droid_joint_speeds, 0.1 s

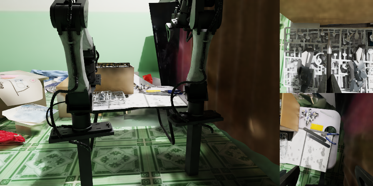R joints -14 78 98 -83 -7 -12, 281 -269 302, 49 1 -87, -1 -100 -1, 94. L joints -11 78 39 -21 -3 -2, 312 170 56, 51 -4 -86, -13 -99 -3, 7. Camera -696 211 315, 93 -27 -26, -28 -96 -1

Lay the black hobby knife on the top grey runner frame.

[0.00, 0.00, 0.00, 0.00, 0.00, 0.00, 0.00, 0.00, 0.08, -0.02, 0.02, -0.02, 0.01, 1.00]
